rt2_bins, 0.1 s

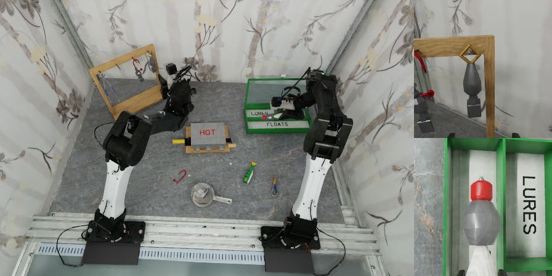R 478 -316 93, 10 47 -88, 99 7 15, 24. L 559 174 223, 85 53 6, 53 -85 -4, 40. Camera -149 -6 903, 53 0 -85, 3 -100 1

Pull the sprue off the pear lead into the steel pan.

0 128 128 128 128 128 128 255 130 129 128 125 127 130 146
